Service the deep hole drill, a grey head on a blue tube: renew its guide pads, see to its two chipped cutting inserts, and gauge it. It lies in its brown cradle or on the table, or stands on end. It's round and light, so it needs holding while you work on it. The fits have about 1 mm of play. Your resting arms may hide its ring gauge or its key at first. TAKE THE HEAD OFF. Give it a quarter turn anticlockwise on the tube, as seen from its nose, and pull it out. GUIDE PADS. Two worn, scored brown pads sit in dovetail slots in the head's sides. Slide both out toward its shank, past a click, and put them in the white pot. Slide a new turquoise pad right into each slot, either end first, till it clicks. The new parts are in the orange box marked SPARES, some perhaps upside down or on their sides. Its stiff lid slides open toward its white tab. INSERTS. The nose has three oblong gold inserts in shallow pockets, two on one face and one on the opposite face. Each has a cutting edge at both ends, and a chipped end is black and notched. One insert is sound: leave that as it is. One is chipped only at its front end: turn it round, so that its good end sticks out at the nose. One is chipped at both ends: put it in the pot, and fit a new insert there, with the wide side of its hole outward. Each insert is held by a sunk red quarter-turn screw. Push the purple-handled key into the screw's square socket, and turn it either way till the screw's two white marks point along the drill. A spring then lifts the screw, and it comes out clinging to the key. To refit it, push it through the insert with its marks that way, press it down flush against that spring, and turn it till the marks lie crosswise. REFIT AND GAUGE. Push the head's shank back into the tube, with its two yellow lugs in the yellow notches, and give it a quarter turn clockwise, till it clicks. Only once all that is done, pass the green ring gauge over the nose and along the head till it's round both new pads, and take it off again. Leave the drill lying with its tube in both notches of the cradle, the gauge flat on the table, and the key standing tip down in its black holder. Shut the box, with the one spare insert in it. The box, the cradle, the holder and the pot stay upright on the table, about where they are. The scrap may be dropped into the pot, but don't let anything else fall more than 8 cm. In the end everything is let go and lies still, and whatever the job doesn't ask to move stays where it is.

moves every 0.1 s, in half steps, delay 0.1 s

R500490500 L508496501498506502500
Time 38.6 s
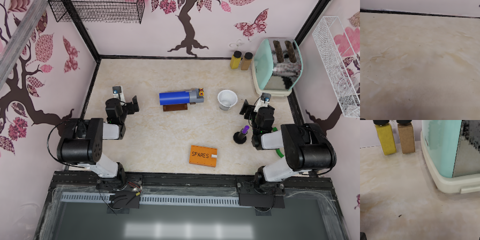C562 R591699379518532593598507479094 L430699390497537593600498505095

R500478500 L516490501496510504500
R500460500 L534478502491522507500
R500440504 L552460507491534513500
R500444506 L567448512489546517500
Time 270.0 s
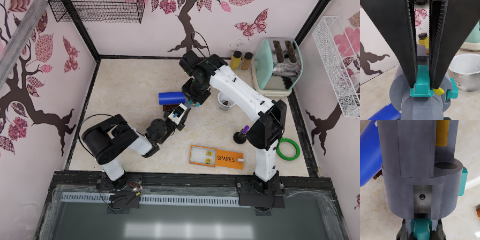C562 R511675366479597512575524438011 L506682365561501579577525441034

R507502509
R509500511
R509500513
R513500513
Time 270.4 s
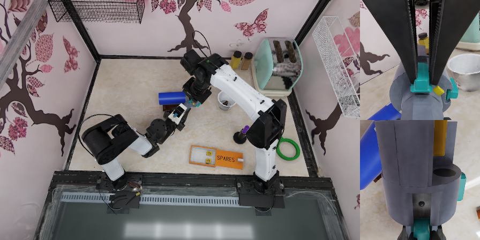C562 R511675367479597512574524438011 L506682365561501579577525441034

R515500515
R515500517502498496500
R515500517
R517500517504500496500
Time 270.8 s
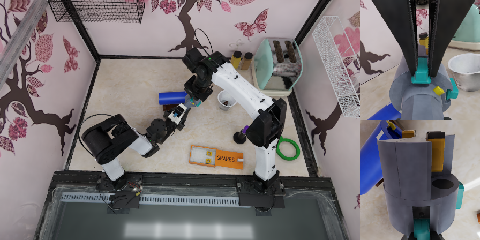C562 R513675369479597513574524437011 L506683365561501579577525441034

R521498521506500494500
R522498526508502495500
R528498532511502493500
R526498530511504493500
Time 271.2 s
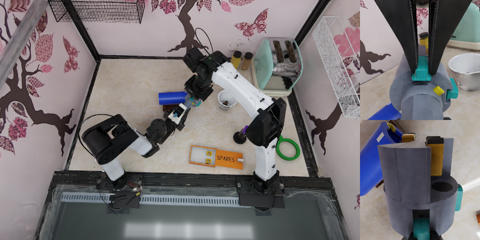C562 R513675370479597512574524437011 L506683366561501580577525441034

R530498534511504493500
R532498538512504493500
R530498536512504493500
R528498536512504493500
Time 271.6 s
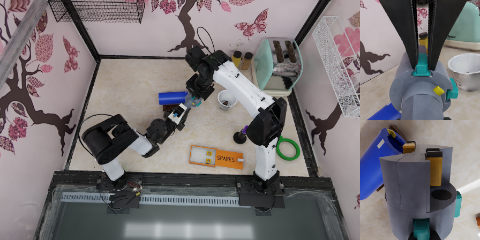C562 R515675371480597513574524437011 L506683365561501579577525441034

R530498538513504491500
R530498538513504491500
R526498534513504491500
R526498534513504491500
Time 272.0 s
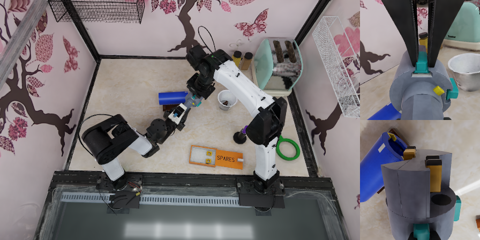C562 R515675372480597513574524437011 L506683365561501579577525441034

R526498534513504491500
R526498534512504493500
R528498534512504493500
R526498532512504493500
R524498532512506493500
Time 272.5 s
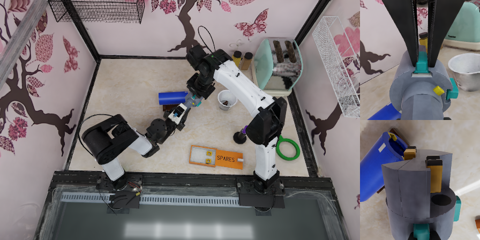C562 R515675372480597513574524438011 L506683366561501579577525441034

R524498532511506493500
R524498532511506493500
R524498532511506493500
R524498530511508493500
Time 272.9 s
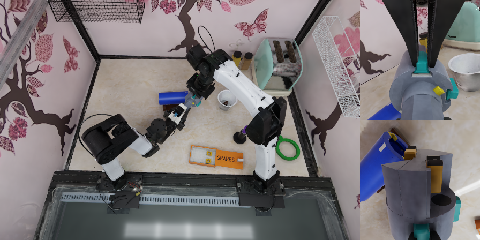C562 R515675372480597513575524438011 L506683366561501580577525441034

R526498530511508493500
R526498530511508493514
R524498530511508493512
R521498523508506495507
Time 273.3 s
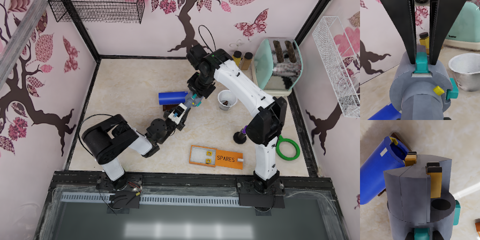C562 R518675375482597517573525437019 L506683366561501580577525441034

R496500496
R481502479496492502500
R479502477494492504500
R480504473492492503500
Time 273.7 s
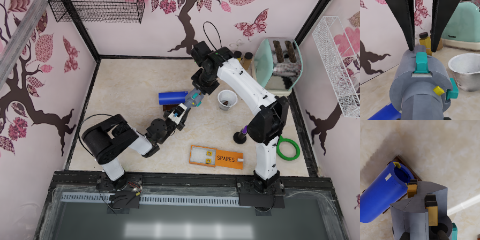C562 R521675379485596522572526436023 L506683366561501579577525441034

R480504469492492501500
R484504469490492501500
R486504469488492503500
R488504471488494505500
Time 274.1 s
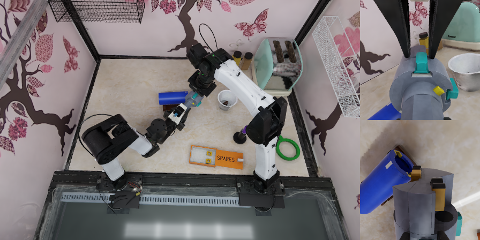C562 R517675376484597520574525438023 L506683366561501579577525441034

R490504471488494505500
R490502471488494505500
R490500471488494505500
R496492476490496503500
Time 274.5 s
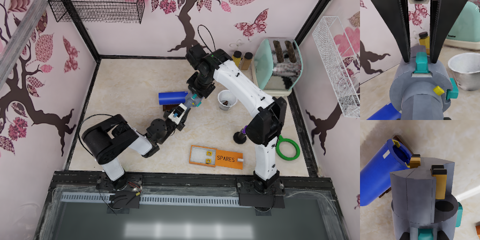C562 R516675374481597516575525439023 L506683365561501579577525441034

R501482480490496503500
R507468484494498504500
R513464487494500502500
R517470487492500499500
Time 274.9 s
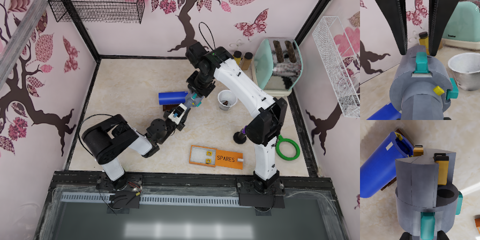C562 R515671372479597515576526440023 L506683365561501579577525441034

R517478487492500499500
R515494487490500499500
R515504489490500497500
R511504493492500499500
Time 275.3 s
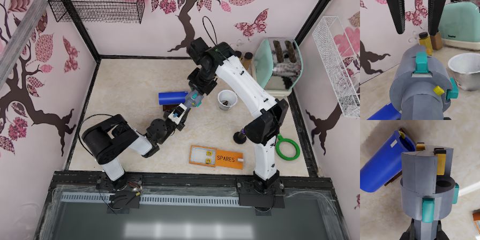C562 R516667372479597515576526440023 L506683365561501579577525441034

R508502495494500500500
R508502495
R508502495
R506502496
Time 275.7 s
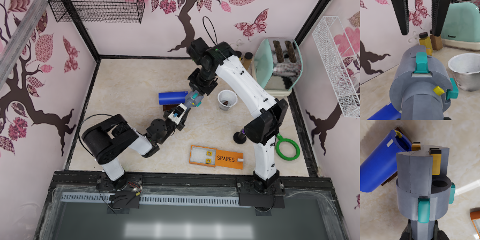C562 R517668371480597513576524440023 L506683365561501579577525441034

R502500496
hold
hold
hold
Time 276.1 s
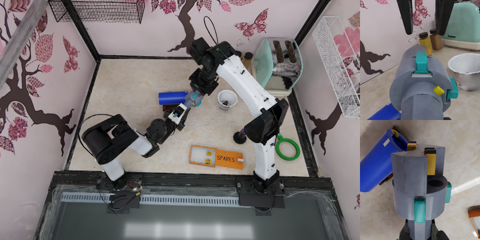C562 R517668371480597512576523439023 L506683365561501579577525441034

hold
hold
R506498498500500500514
R512496495500498500514
R537500480498490496507
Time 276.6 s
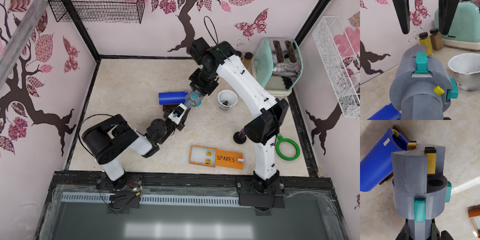C562 R517667371479597512576523439033 L506683365561501579577525441034

R562506466499482492500
R556496468500484494500
R558486468506480498500
R558490468508476499500
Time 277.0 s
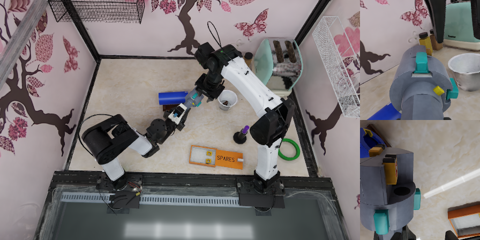C562 R525671367484599506580516443036 L506683365561501579577525441034

R573506457504472494500
R554500471504478496500
R552502473506476496500
R556506470506474496500
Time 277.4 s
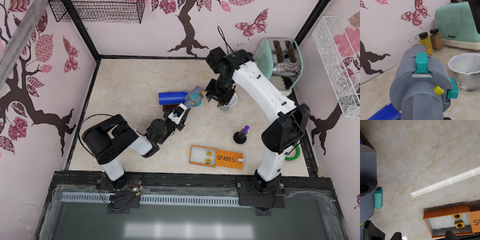C562 R535673362486599503586513451036 L506683365561501579577525441034

R573514459505470492500
R556504470506478494500
R556504474506476494500
R562510470507474492500
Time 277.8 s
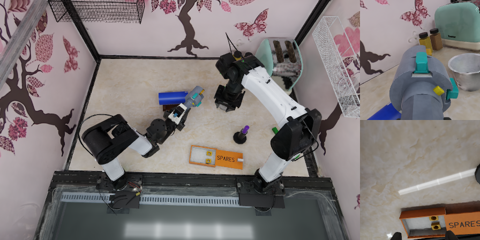C562 R544676356489599500592510461036 L506683365561501579577525441034

R577518461505472490500
R560510470505478492500
R558508472507474492500
R562512470507472490500
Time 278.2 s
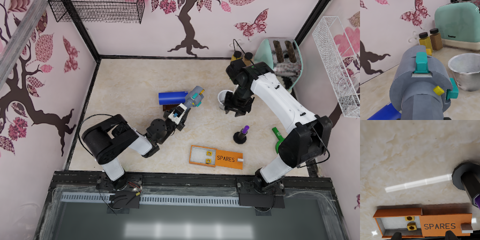C562 R554679352492600499595507471036 L506683365561501579577525441034

R573518461503472490500
R562512468505476490500
R550510475507478492500
R539512479505480492500
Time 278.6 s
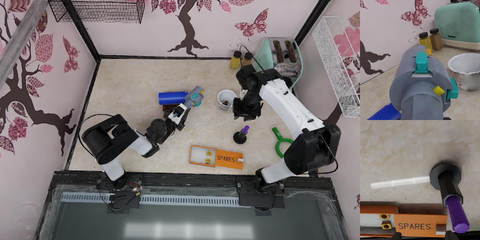C562 R563682347496600497598504482036 L506683365561501579577525441034

R537512480504484494500
R533510484504486494500
R529508486504488494500
R523506487504490494500
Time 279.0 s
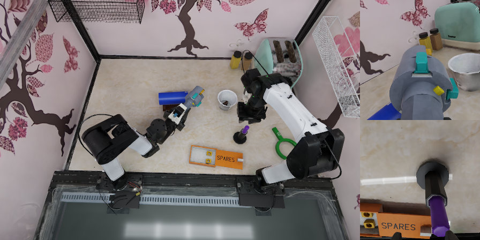C562 R568684344498600496599501489036 L506683365561501579577525441034

R521506487504492496500
R519506487504494496500
R519508487504496496500
R517508489504496496500
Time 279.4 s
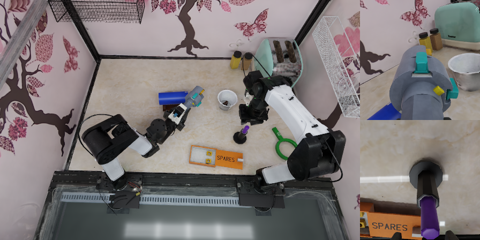C562 R571686343500600496600500493036 L506683365561501579577525441034

R515506491504496498500
R511502493506498498500
R508498495506500498500
R506498494
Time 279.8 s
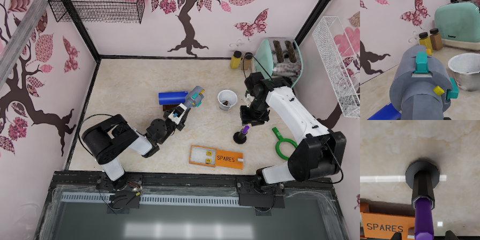C562 R572687343500600496600500494036 L506683365561501579577525441034

R507498492
R507498492
R504498494
R502498496
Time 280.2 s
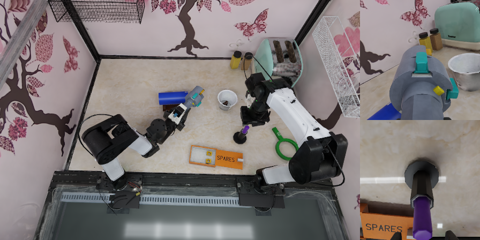C562 R572687342500600498600500494036 L506683365561501579577525441034

R502502498
hold
hold
hold
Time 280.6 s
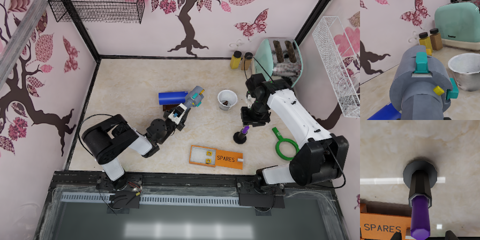C562 R573687342501600498600499494036 L506683365561501579577525441034

hold
R500502500500498500500
R500504500
R500514498500496500500
R500520498500492500500
R500526498500492500500
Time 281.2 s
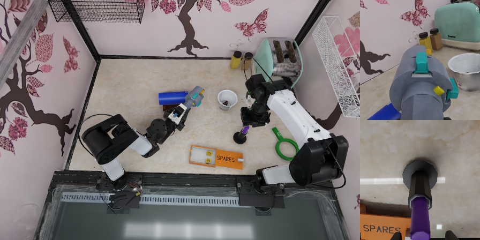C562 R573688342501600498600499495036 L506683365561501579577525441034

R498530502502494500500
R498520506
R498518506
R497516508
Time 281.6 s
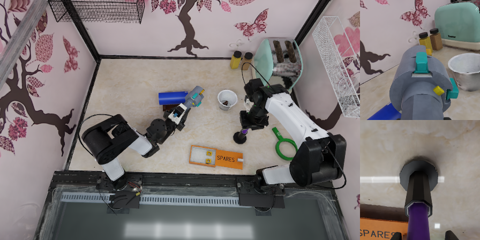C562 R573692341501600497600499496036 L506683365561501579577525441034

R498520506
R498518504
R498518506
R498516504
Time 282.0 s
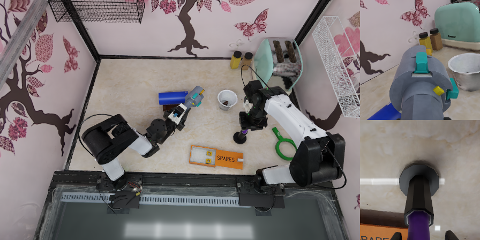C562 R573695341501600498600499496036 L506683365561501579577525441034

R498514504
R498512504
R498510504
R498508502
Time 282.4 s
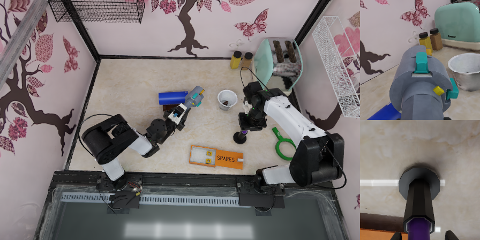C562 R573697341501600499600499496036 L506683365561501579577525441034

R498504502
R498504500
R498504500
R498504500
R500504500
hold
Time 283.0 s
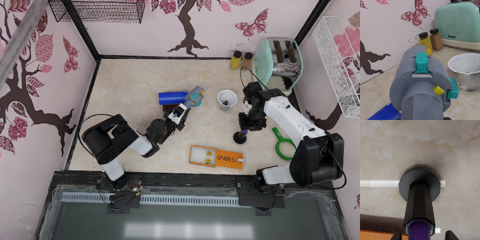C562 R573697342501600500600499497036 L506683365561501579577525441034

hold
hold
hold
hold
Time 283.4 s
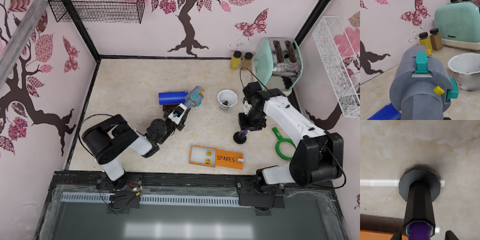C562 R573698342501600499600499498036 L506683365561501579577525441034

hold
hold
R500500500500500500464
R500500500498500500464
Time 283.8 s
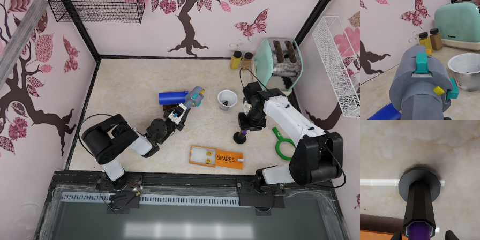C562 R573698342501600499600499498027 L506683365561501579577525441034

R500500500498500500484
R500500500498500500484
R500500500500500500484
R498490502 L498500496504502504490
R498482506 L495502490505502508490
R498464504 L489504477513506517490
R500446504 L486502465520510525490
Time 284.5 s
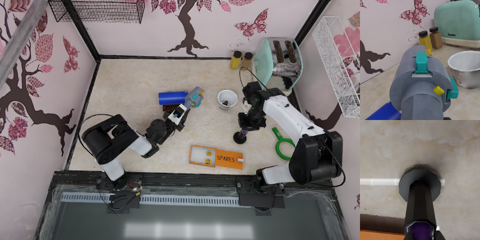C562 R573697342501600498600499498017 L505684365561502579576527441034

R500422502 L487494459530512530490
R500408500 L491488457536516534490
R506406496502504502490 L497486460540516535490
R512410499502508502490 L503488460540518537490
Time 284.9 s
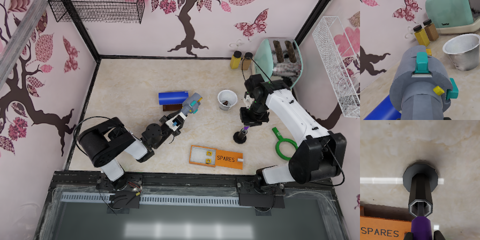C562 R572687343501600499600499498017 L502686359565505576567545441034

R528432506500522504490 L506492464542518537490
R537450510496532506490 L510494467542518537490
R537468520493544510490 L514494471542518535490
R528470528497550512490 L516496473542518535490
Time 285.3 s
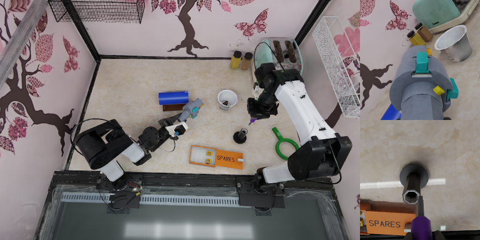C562 R578677346500600500599500487017 L503687354570505571552566445034

R510468535501552514490 L520498475542518535490
R496466536503556514490 L523502479542518535490
R477466539501558514490 L529508484542518537490
R467466540501560516490 L533512488542518537490
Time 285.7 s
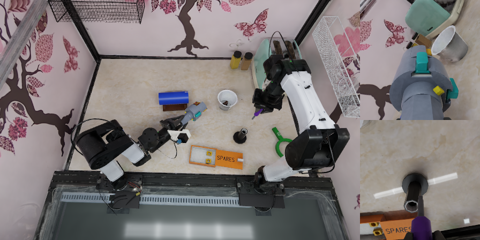C562 R580674353497600500593503464017 L505687351575503566535583456034

R453466541501562516490 L541512493542518537490
R439466538501562516490 L548504497544520533490
R423466537501560514490 L552502501544520531490
R416468535501560514490 L552506503542518531490
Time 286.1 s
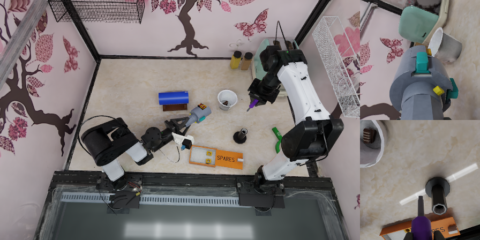C562 R574671360492600502580508441017 L510689350580505560516594471034

R434474526501550512490 L542508503532514524490
R434476522499548512490 L542510505531514522490
R434478522499546512490 L542514507527514522490
R430476525501542510490 L542514509527512522490
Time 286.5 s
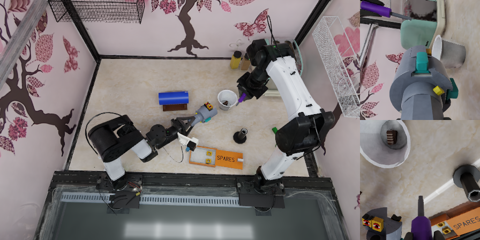C562 R563668365488599504565511425017 L516689351583504555504599487034

R445480516501534508490 L534512506519510517490
R455486513499530508490 L534516506517510517490
R463490510500526506490 L536522506517510519490
R463492512500522506490 L538524508515510519490
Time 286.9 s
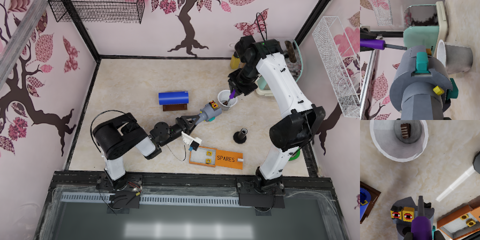C562 R554667369487599506554512417018 L520688352585503552497600499034

R463492510502518506490 L534524508513508517490
R473490508502516504490 L526522506509506515490
R481488511504512504490 L524522504507506512490
R483488515506510504490 L524520504507506512490
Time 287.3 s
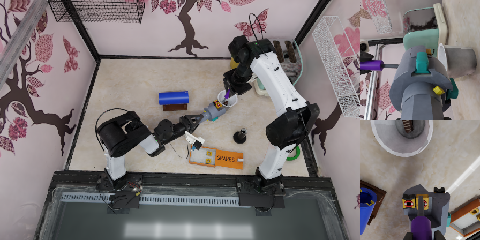C562 R550668370486599505548511413018 L524689354586504550492599507034

R487490515506508504490 L524520506507506512490
R487490513506506504490 L520518503503506510490
R489488511508504505490 L514518501499504508490
R492490503506504504490 L510520501498504506490
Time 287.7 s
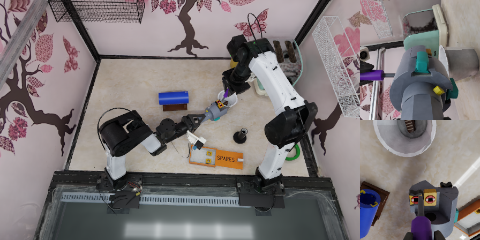C562 R549668371486599506546512412018 L526689354587504549490599511034

R494492498504504502490 L510518501498502506490
R494494494 L510518501498502506490
R496492494 L510516501498502506490
R496490496 L508514501
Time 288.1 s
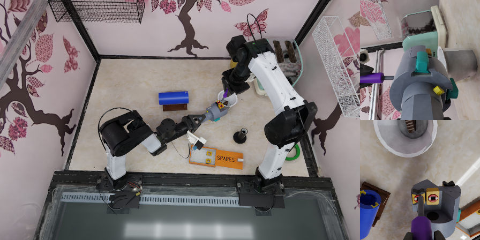C562 R549669371486599505546511412018 L526690354587505548488599511034

R496486498504502502490 L504512500
R496486498 L502506500
R496486498504502502490
R496486498
